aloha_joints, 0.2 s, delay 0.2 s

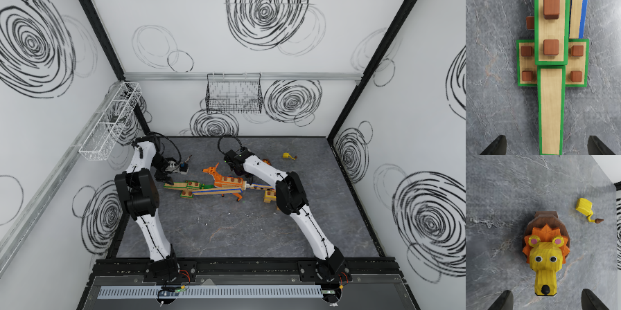R joints 40 147 131 -73 52 24, 462 -83 74, 52 -59 -62, 5 -70 71, 56. L joints 13 117 101 -77 16 111, 378 343 106, 2 -29 -96, -99 14 -6, 64. Camera -126 65 886, 64 -1 -77, 0 -100 1
[0.222, 2.043, 1.764, -1.346, 0.284, 1.943, 0.70, 0.693, 2.557, 2.281, -1.281, 0.911, 0.425, 0.60]

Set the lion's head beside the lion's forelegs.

[0.220, 2.053, 1.757, -1.367, 0.240, 1.938, 0.70, 0.646, 2.551, 2.184, -1.129, 0.930, 0.348, 0.60]
